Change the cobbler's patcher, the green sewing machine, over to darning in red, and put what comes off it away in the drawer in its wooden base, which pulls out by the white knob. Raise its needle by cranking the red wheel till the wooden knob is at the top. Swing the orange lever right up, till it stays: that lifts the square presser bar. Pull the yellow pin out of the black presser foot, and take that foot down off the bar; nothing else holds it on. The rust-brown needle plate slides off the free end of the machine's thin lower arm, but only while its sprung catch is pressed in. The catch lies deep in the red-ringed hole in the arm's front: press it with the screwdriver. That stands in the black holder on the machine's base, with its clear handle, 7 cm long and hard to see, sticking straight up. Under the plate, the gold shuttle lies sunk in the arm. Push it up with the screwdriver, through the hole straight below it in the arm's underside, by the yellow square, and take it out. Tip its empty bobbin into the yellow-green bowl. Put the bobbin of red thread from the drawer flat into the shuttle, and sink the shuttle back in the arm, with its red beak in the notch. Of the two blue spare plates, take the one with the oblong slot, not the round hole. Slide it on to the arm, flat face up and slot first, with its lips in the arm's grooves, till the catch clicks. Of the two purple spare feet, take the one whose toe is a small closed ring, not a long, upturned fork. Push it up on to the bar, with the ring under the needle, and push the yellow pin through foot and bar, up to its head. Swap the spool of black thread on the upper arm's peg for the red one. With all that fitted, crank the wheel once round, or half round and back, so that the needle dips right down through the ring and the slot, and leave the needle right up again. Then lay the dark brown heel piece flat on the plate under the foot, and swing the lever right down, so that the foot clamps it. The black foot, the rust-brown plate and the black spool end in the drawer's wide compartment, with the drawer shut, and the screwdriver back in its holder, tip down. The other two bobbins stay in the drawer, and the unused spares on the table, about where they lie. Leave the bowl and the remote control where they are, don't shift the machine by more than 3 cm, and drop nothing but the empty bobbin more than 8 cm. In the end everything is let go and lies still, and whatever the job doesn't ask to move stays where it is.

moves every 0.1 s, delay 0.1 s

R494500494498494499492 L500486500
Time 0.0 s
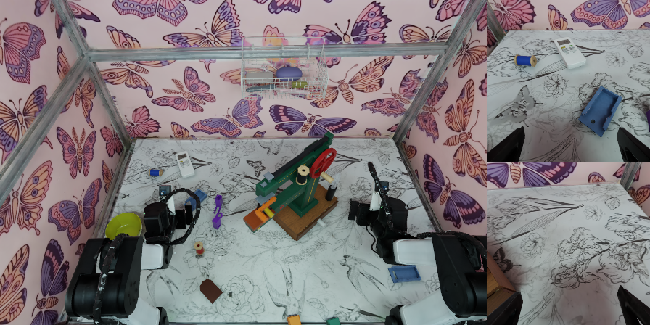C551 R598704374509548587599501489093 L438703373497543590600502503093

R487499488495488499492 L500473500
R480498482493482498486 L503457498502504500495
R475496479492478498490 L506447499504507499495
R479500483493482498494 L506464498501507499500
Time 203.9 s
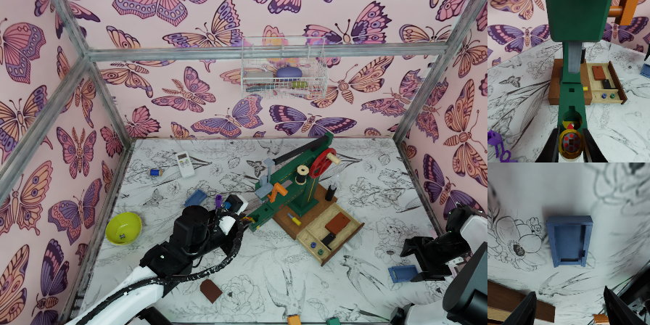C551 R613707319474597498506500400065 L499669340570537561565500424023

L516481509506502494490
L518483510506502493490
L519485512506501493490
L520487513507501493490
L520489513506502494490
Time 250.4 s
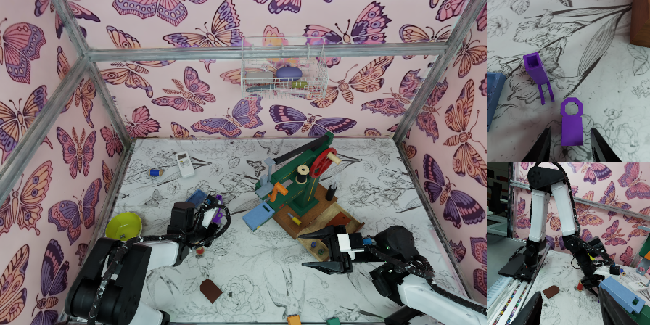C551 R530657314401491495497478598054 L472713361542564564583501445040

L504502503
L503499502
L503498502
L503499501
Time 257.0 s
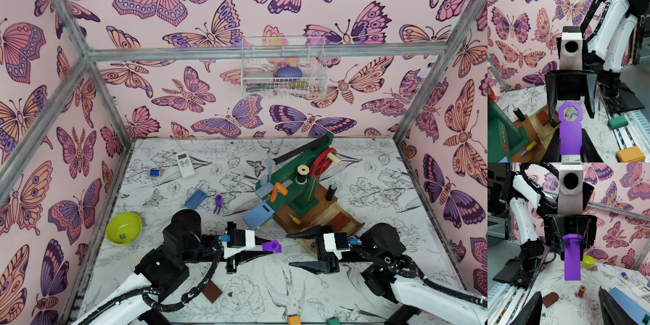C551 R523656314401490495497478598054 L513650312600508506504523403018

hold
R496498500500500499500
R492497501499501498500
R488496501
R488497503498502498500
R492500504498502498500
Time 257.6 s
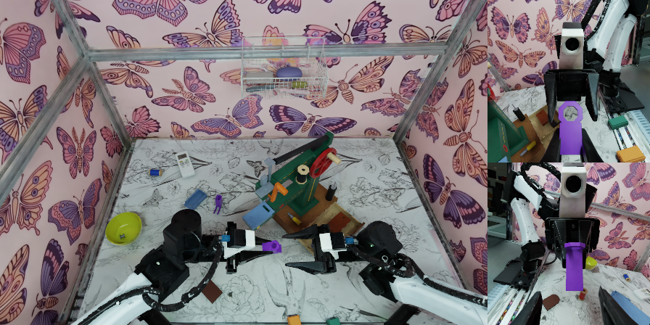C551 R520655313401491494496478597054 L513650312600508506504523403018

R493502505498502498500
R492502504
R492501502
R492499502
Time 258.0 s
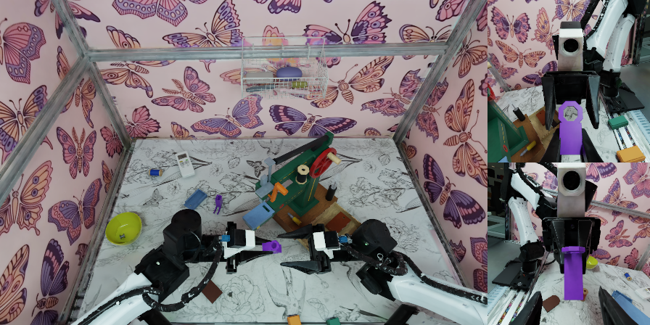C551 R517655313400493494496480598054 L513650312600508506504523403018

R492499503
R492499503
R495499503
R498498502
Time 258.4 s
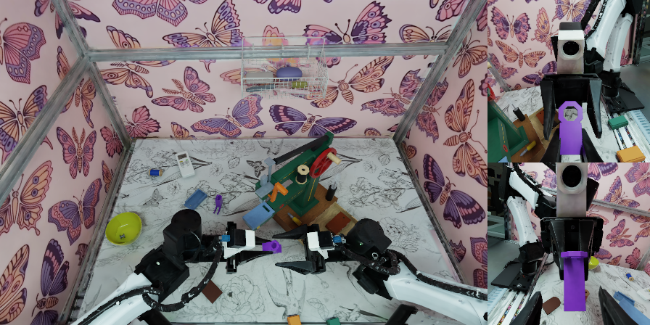C551 R515655313400493494496480598054 L513650312600508506504523403018

R499497502
R499498501
R500498501
R500498501
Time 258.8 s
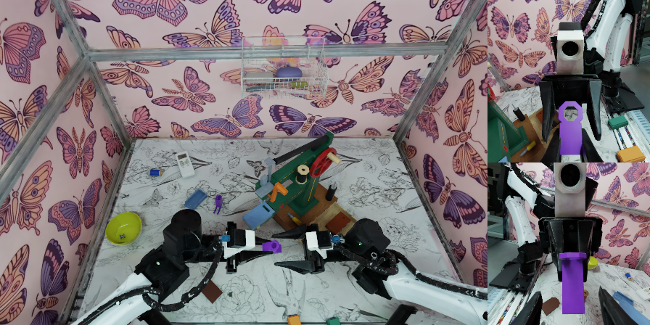C551 R514655313400493495496480598054 L513650312600508506504523403018

R500498501
hold
hold
R500499500500500500460
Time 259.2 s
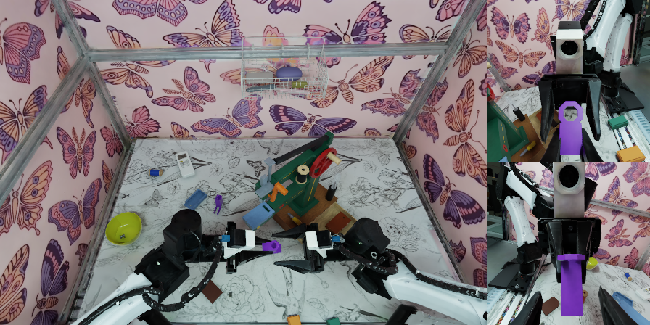C551 R514655314400493495497480598054 L513650312600508506504523403018

R500499500501500500460
R500499500501500501473
R501499499501500501490
R501499499501500501491
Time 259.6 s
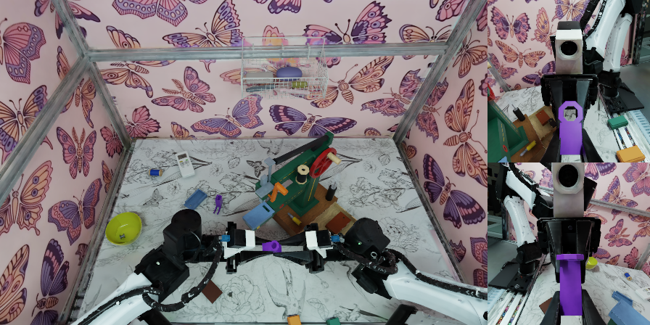C551 R514655314400493496497480598018 L513650312600508505504523403018

R501499499501500501491
R500499499
R500499499
R501499499
R500499499
R501500500 L499501500500500500519
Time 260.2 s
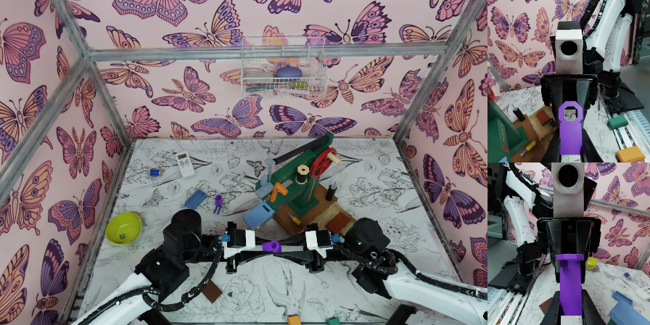C551 R514655314400493496497480598018 L513650312600508506504523403018

R501500500 L499501500500500500519
R500500500 L500501500500500500515
R500503500
R500505500
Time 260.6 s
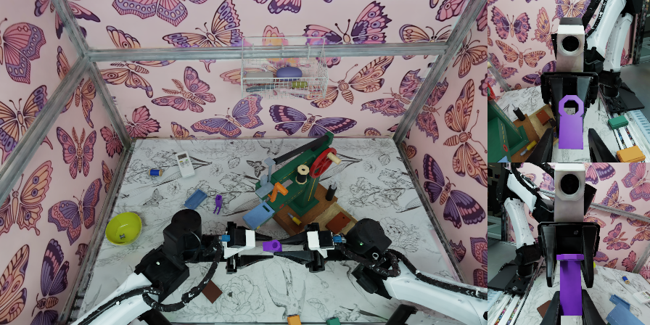C551 R514654314400491495497478597018 L513650312600508506504523403035

R500505500498500498490
R513505502495501498490 L485499500
R526505504493502498490 L470498500
R530500504486503498490 L461495499505498500500
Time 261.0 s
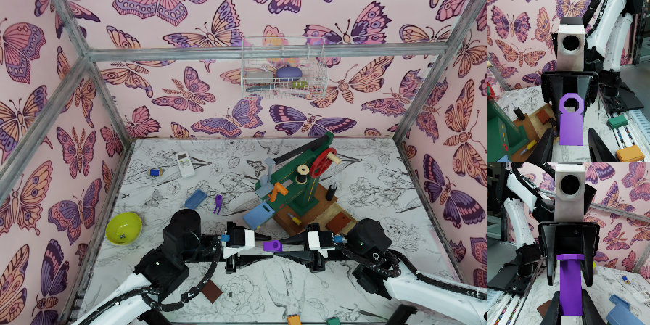C551 R515654314400491496498478597018 L512650312599508506504523403035

R524494501479502498490 L462495494510499501500
R514492499474501498490 L472497492515500502505
R509495502470502498490 L480497495519498502505
R505495505472502498490 L486495498521498502505
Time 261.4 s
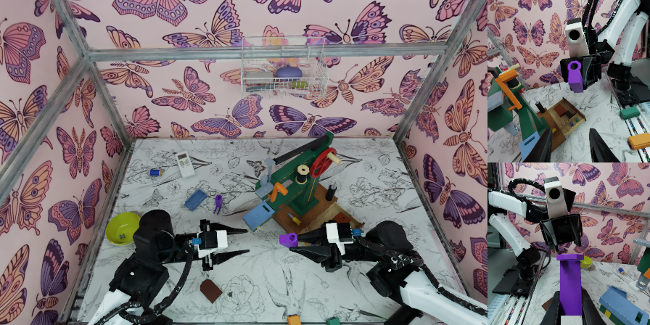C551 R523650315401490502503491600018 L499646314599505516513535407039

R502493507474503498490 L488494501522496501500
R500487509476504499490 L489494503519496501500
R499483509477505500490 L491495503518496501500
R496479510475506500490 L491495504518495501500
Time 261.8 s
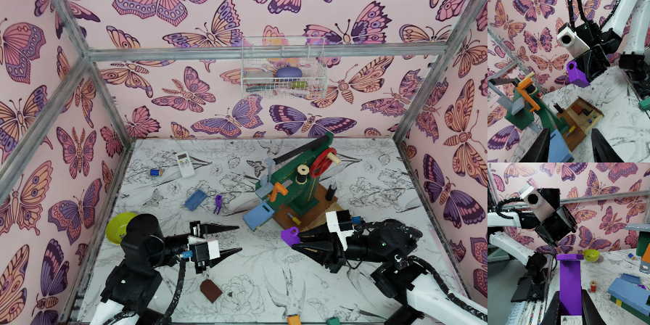C551 R524649316401492507506513599018 L495643315598502522517554418042

R493477511472506500490 L491493505520495501500
R490475512471507500490 L491492507521494500505
R489475513470507500490 L492493509521493500505
R487478513471507499490 L493495508520493500505
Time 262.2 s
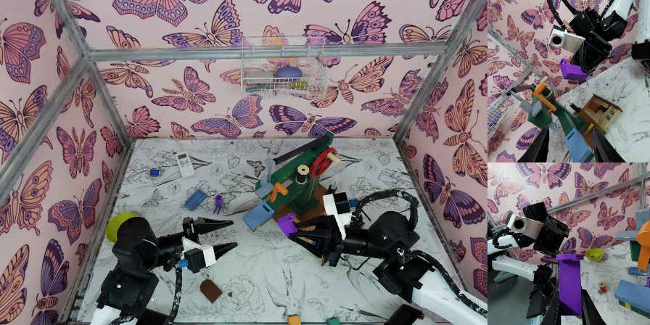C551 R522643318401493513510532594018 L492640316596499526520567428044

R487482514472507499490 L493494508519493501500
R488485513475507499490 L492492510520492501500
R489486512478506499490 L492491512521491501500
R487481512478506499490 L492491511521491500500
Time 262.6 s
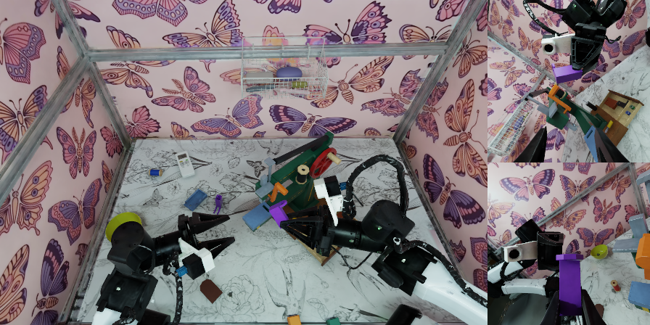C551 R518636321402497519515554583018 L491637317595494531524579443048

R484476512476507499490 L493492510520492500500
R481472512474507500490 L493491510520492500500
R481472513473508500490 L493489510520491500500
R481476514472509499490 L494489511521490500505
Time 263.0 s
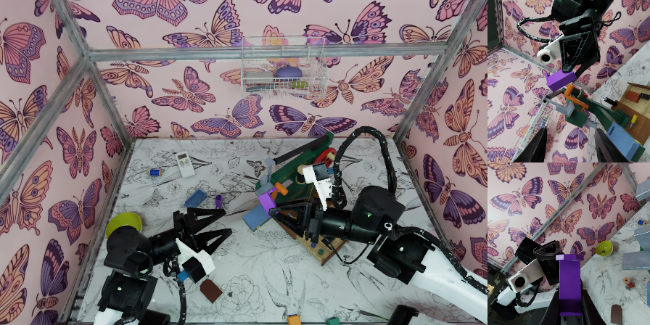C551 R511629324403504524519572567018 L489633319593486535527589464048

R481478513472509499490 L494490512522490500505
R484481511474508499490 L495491512520490499500
R487484510476508499490 L496492511518491499500
R491488509481507500490 L496491511519490499500
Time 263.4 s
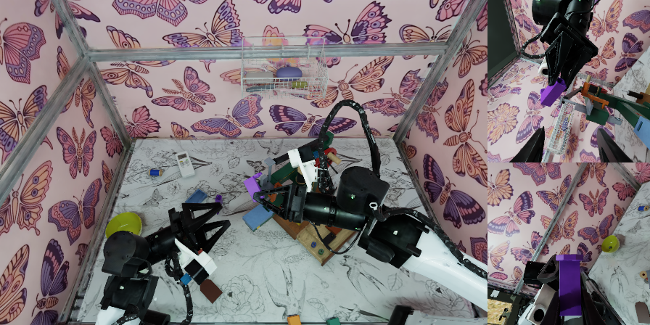C551 R504622327405510529524585548018 L488629321590479538528594483053

R493489506484506500490 L496489512520490499500
R497492503489504500490 L498489512522489499500
R500492501494502501490 L499488513523488498500
R502492499497501501490 L502487512523488498500
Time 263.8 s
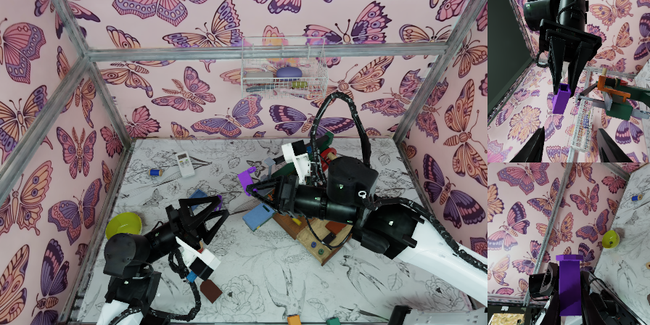C551 R501620330407517533527591531018 L487625324587470540529595507053

R501492499 L502487512521489498500
R501491499 L501489510516490498500
R501489499 L501491509510492498500
R501490499 L502493506506494498500
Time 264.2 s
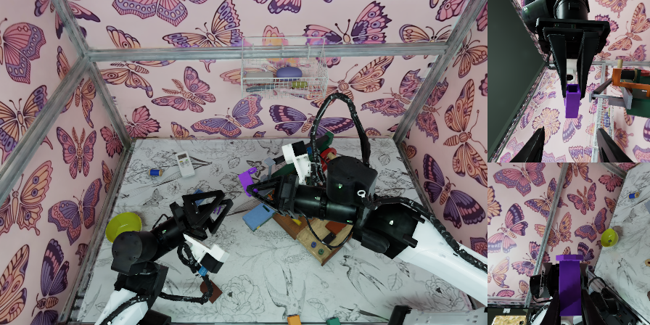C551 R501621330407518533528592528018 L489622326584463540528592526053

R500493499 L503493507504496498500
R500497499 L504493508502496498500
L504491508502497498500
L503489505502497497500
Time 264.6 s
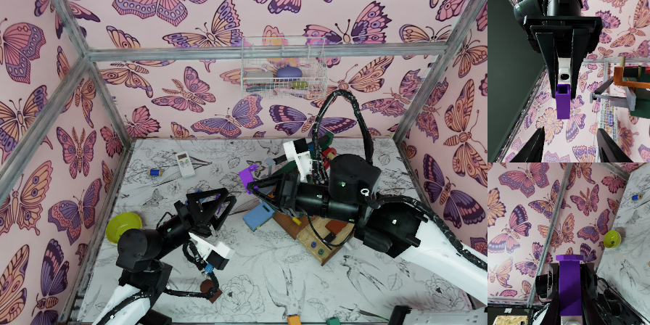C551 R501619330407517533527592529018 L491622328583462541527592529053

L500490504502497497500
L499491502502497497500
L497491502502497498500
L498492501502498498500
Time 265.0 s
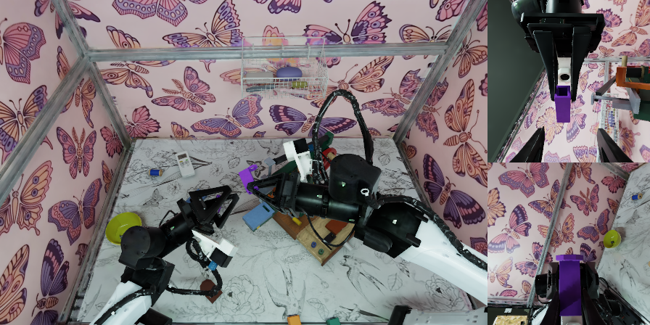C551 R501618330407517533527592529018 L492622329583462541528591529053

L498492501502498498500
L498493501501498498500
L498494501
L498495500
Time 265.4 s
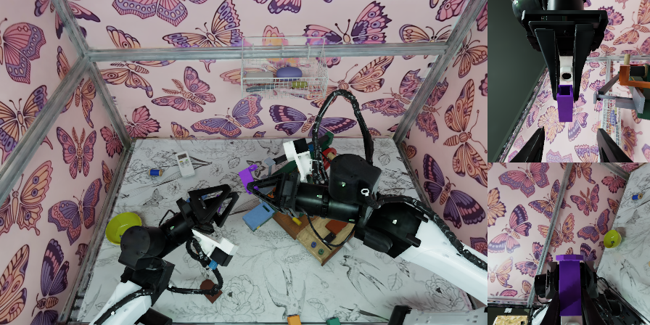C551 R501618330407517533527592529018 L492621329582461542528591530053

L499498500
hold
hold
hold
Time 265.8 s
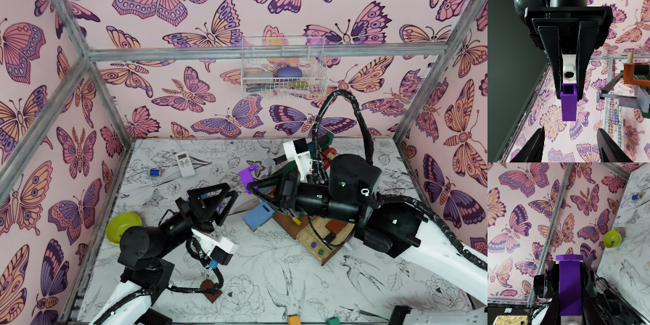C551 R501618330407517533527592529018 L492620329581460543529591532053

hold
L504498502500501499500
L507496504500502499500
L511495506
L511494507500502498500
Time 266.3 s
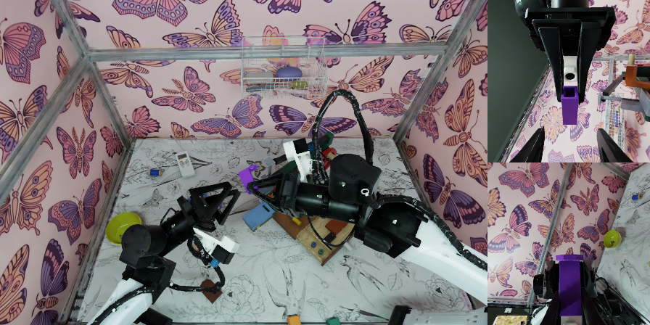C551 R501618330407517533527592529018 L493619330581459541529590531053

L507495504
L505495504
L505496503
L505493502
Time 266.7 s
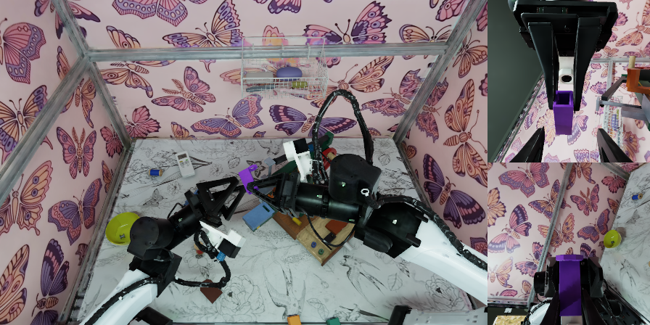C551 R501618330407517533527592529018 L496619332582459541530591530053

L506495504
L507497505
L507498504
L504498503
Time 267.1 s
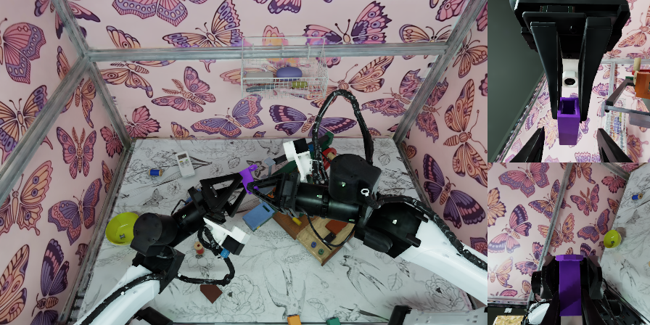C551 R501618330407517533527592529018 L498617333582458540531590530053

L502499502
hold
L501501501
L501502501
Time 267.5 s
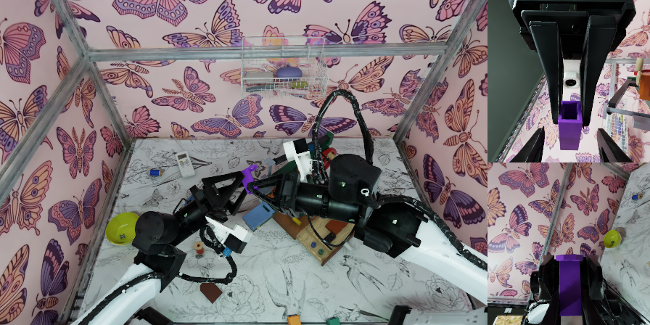C551 R501618330407517533527592529018 L499616333581458540532590530053

L501502501
L501502501
L501501501500500501460
L500501500500500501460
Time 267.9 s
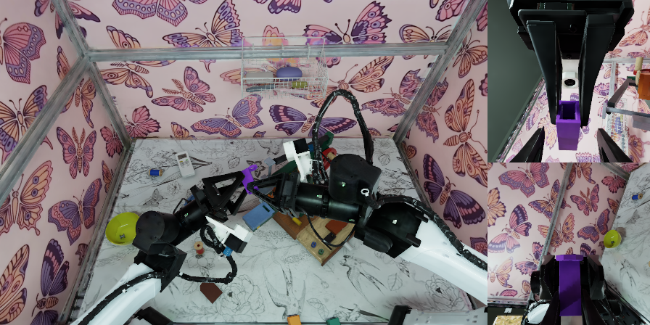C551 R501618330407517533527592529018 L499616334581458541531590531044

L500500500500500500474
L501502500499500501491
L500502500499500501491
L500502500499500501492
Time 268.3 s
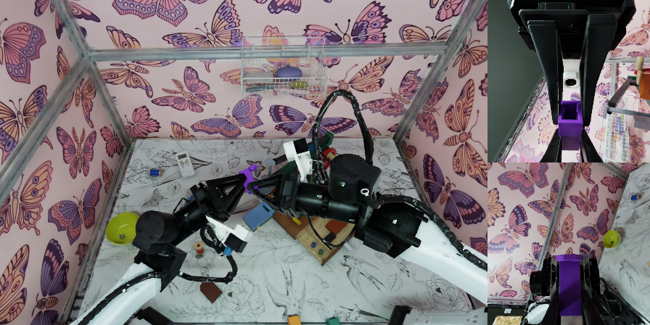C551 R501619330407517534527592528018 L499616334581458541531590531018

hold
hold
hold
hold
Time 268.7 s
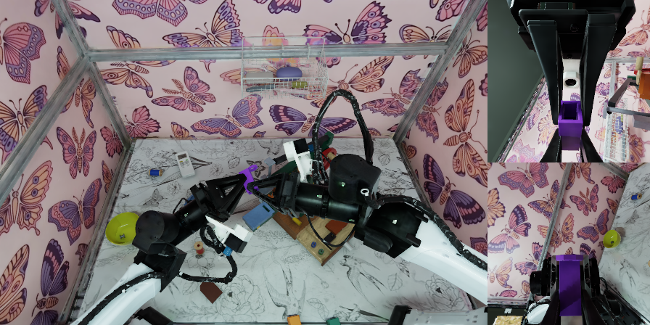C551 R501619330407517533527592528018 L499616334581458541531590531018

hold
hold
R500500501501500500519
R500500501501500500519
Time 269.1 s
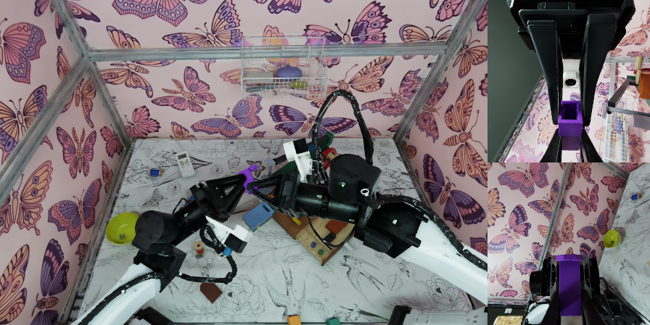C551 R501619330407517533527592528018 L499616333581458541531590531018

R500500501501500500515
L500498499
L500497498
L500497498
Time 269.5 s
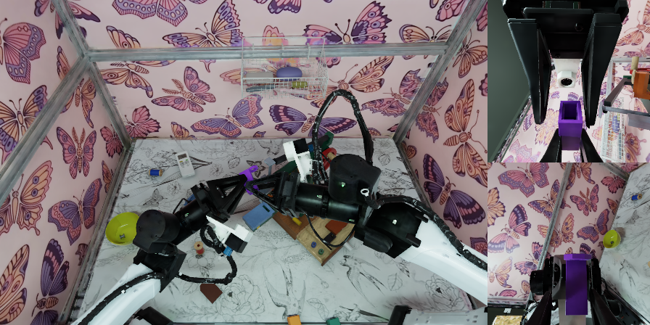C551 R501618330407517533527592529036 L499617334582460542529591529018

R514498496 L488504494499500498490
R528496492 L477510490496500497490
R540504488502501497500 L476516490489501495490
R546515486503501494500 L481519494482502493490
R535524487502500492500 L492519499481503494490
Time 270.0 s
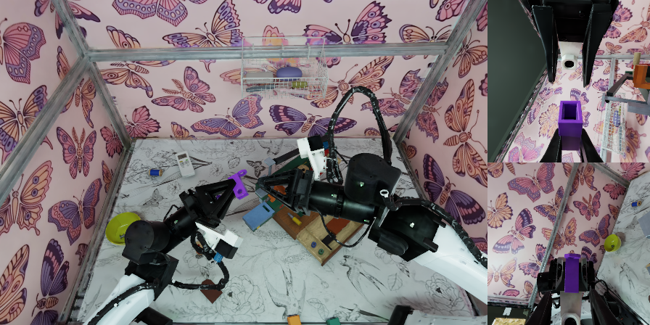C551 R509615329408513536526591532036 L493617331579457543533590529018

R527539493502500487500 L496524505477502495490
R523550498504500484500 L495526508475501494490
R517545499502500486500 L496524508479500495490
R516544499503500487500 L496523509480500495490
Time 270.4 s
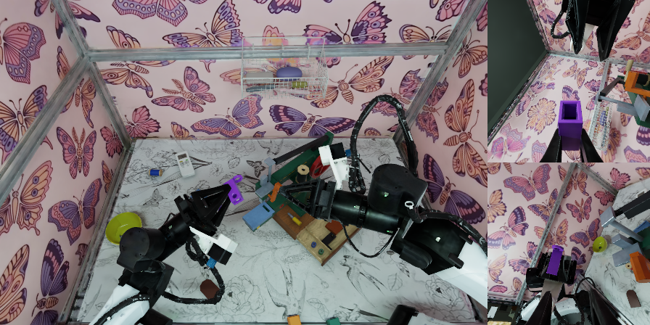C551 R518621328410518540533587537036 L491619329578460547538591514017

R515541500505499488500 L497522509481500495490
R517548504507500486500 L498525509477500494490
R517549506508500486500 L498528508474501493490
R515549507510500486500 L498527507475501493490
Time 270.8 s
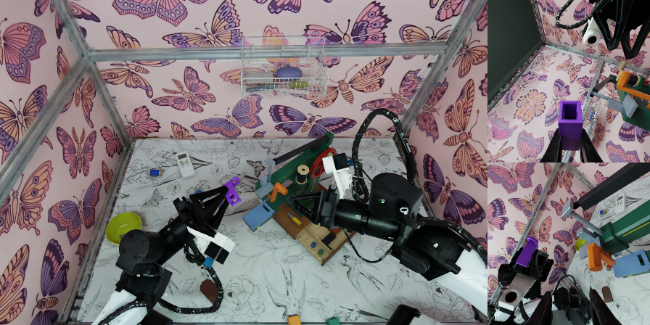C551 R523632330413525543544580542036 L490622330577463552543590501017

R514549509511499486500 L498525507478500494490
R513547511512499486500 L499524507480500495490
R509532507509499490500 L500520507485500496490
R508531507510499491496 L500521507485500497490
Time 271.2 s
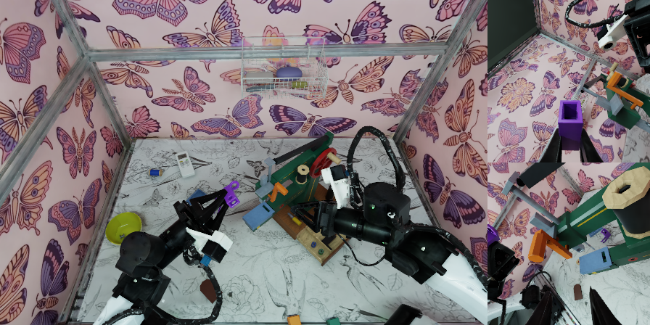C551 R528646334418533547555568548036 L489625330575467557548587486018

R508533509510499490500 L500520505485500497490
R511544514511500488500 L500520504484500496490
R509535510508500490500 L500517504487500497490
R509537512508501490500 L500519504486500496490
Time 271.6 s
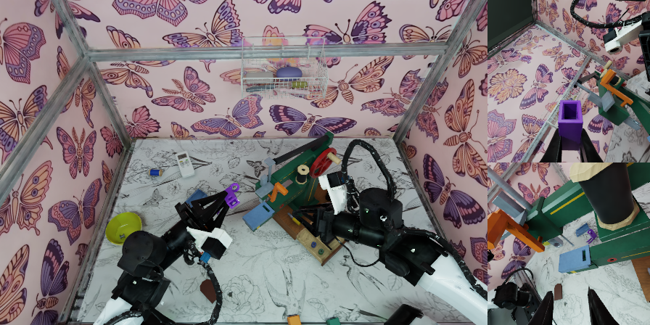C551 R531656337421537550561557554032 L489628331575471560550583477018

R510538513509501489500 L500520505484500495490
R512546516510502487500 L500521504482500494490
R509537512507501490500 L500519504486500496490
R509535512508501490500 L500520504485500496490
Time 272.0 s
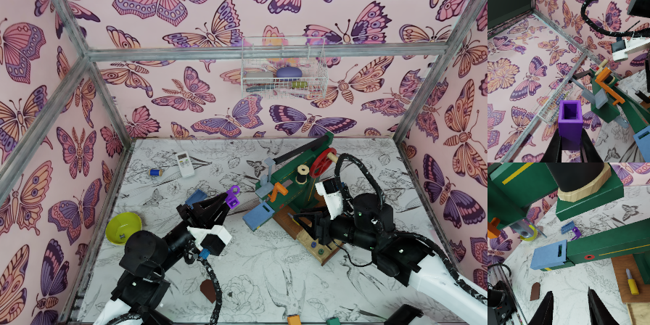C551 R533667341426541553567546559032 L489630332574475562554578467018

R511534514509501489500 L500520504485500496490
R510533511507501490500 L500518503487500496490
R511537511506501489500 L501520502484500495490
R511536511507501489500 L502523503481501494490
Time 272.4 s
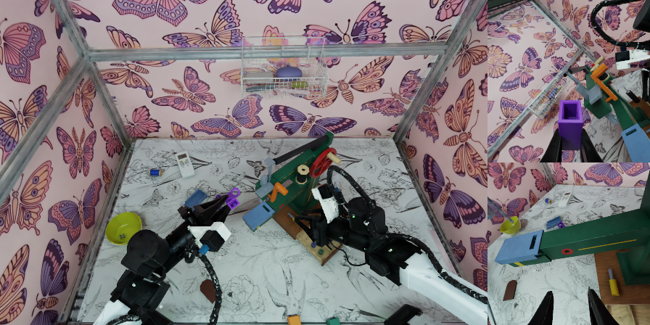C551 R535675345430543557571534562032 L489633332573479565556572459018

R513541513508501488500 L503525503478501493490
R514544513508502487500 L502526504478500493490
R514544514509502486500 L503525503479500493490
R514542515510502486500 L503523503480500493490
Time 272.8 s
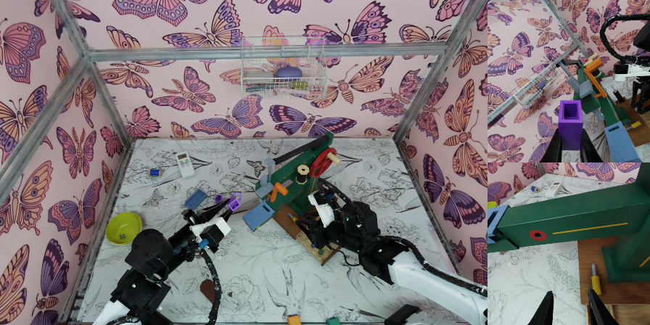C551 R539687349436548560575521563032 L490638333573486567559561447018

R512530512508502490500 L502519503484500495490
R511525510508502491500 L503521504483500494490
R510521509507501492500 L504523505480500493490
R508518505505501494500 L505523504480500493490
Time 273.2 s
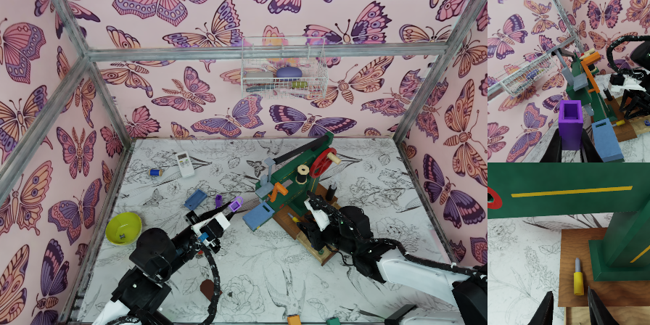C551 R541697353442550564576507564032 L491642333573493568562549439018

R508515500501501496500 L505523504480500493490
R506508497 L506523504479501493490
R505507496 L508524505477501492490
R506508496 L509525505476501491490
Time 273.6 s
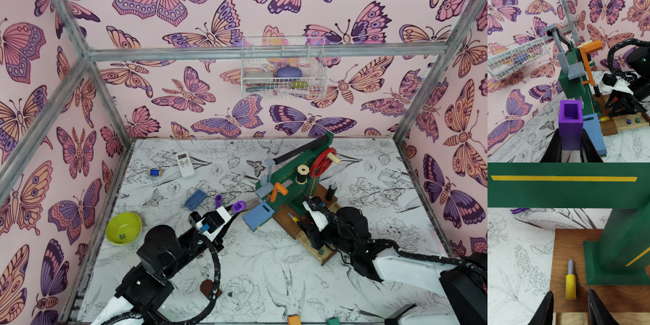C551 R542698355443549566576501564032 L492646334573500568564535432018

R506509495497502500500 L511522505476501490490
R505509495 L511518505480501490490
R503507496 L511516505483501491490
R501502498 L511512506489501492490
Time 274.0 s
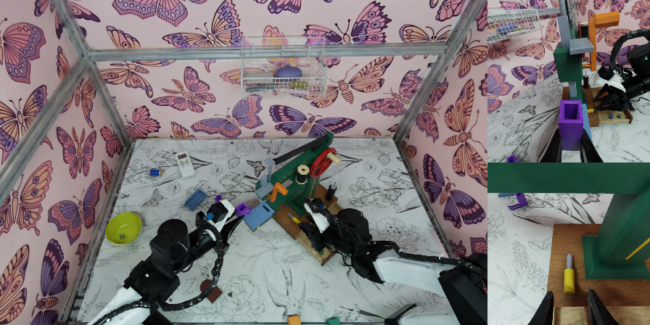C551 R543700354444550566577501564032 L495655337573511567566513426018

L512508507494501494490
L509501504499501494490
L508500504501501495490
L507500504503501495490
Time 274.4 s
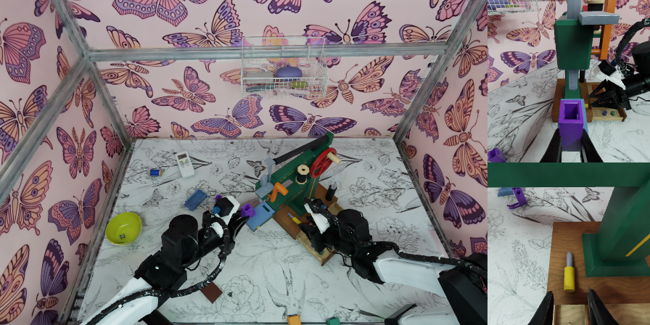C551 R543701354445550566577502563032 L498661339574518565566502425018

L508504504502501497490
L506504502502501497490
L504502501502501497490
L503503501503500497490
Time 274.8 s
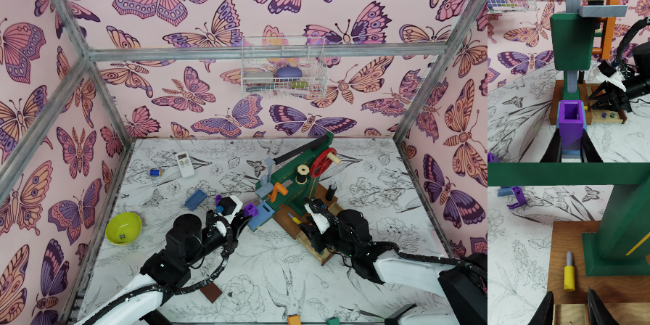C551 R543701354445551566578502563032 L500662340575517564565501424018

L503507501502500498490
L504508501
L502505501502500498490
L501501501502500497490
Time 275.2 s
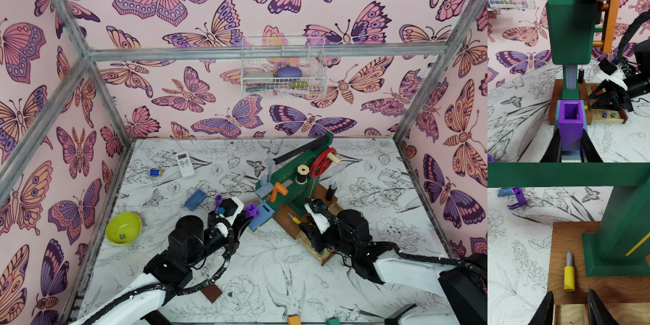C551 R543701354445550566578502563032 L501664341575517564565501424018

L500499500502500497490
L500499500502500497490
hold
hold
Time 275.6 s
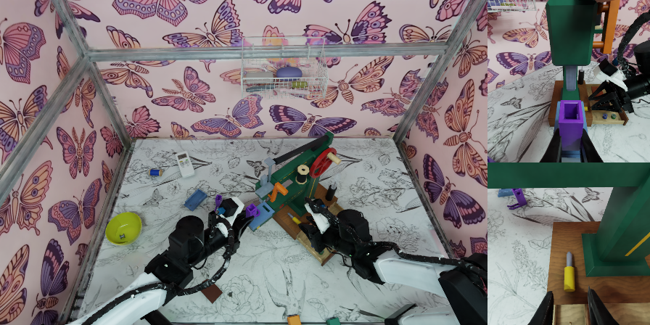C551 R543701354445550566578502563032 L501664341575516564565501424018

hold
hold
hold
hold
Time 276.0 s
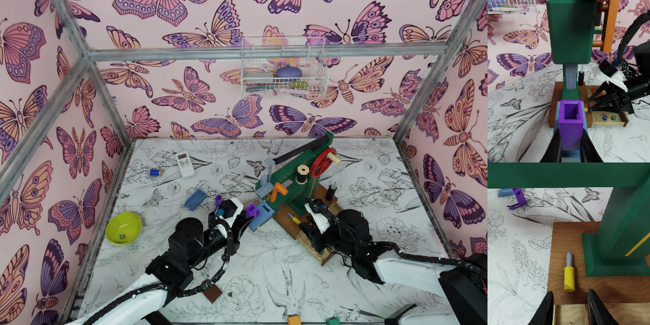C551 R543701354445550566578502563032 L501665341575514565565501424018

hold
hold
hold
R497503502499500498500 L501505501
R495507504498500497500 L502508501
